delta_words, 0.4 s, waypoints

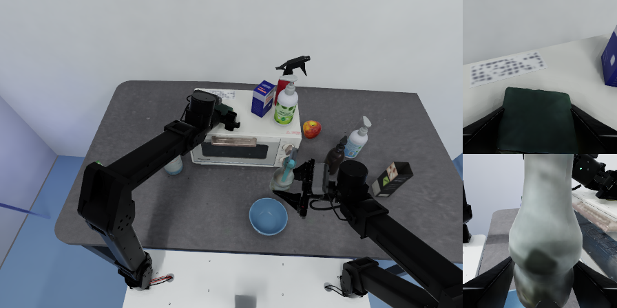R 135 648 346, -94 19 29, 29 -1 96, 54. L -26 634 601, 36 47 81, 91 0 -41, 58. Camera 845, 0 83 56, 100 -1 0

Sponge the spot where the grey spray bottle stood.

R right 0 tipaway 0 close 41 L right 4 up 17 near 16 tipnear 2 cw 1 tipleft 1 close 39
